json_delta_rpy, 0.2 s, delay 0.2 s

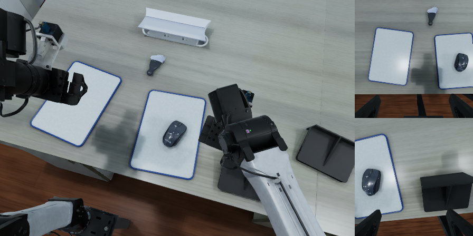R 295 -103 191, 33 -1 -94, -12 -99 -4, 90. L 282 298 307, 46 1 -89, 1 -100 -1, 95. Camera 60 -33 807, 38 10 -92, 26 -96 0

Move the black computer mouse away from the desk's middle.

{"right": {"position": {"x": 1.0, "y": 18.3, "z": -12.4}, "rotation": {"roll": -0.1, "pitch": 0.5, "yaw": -0.6}}}
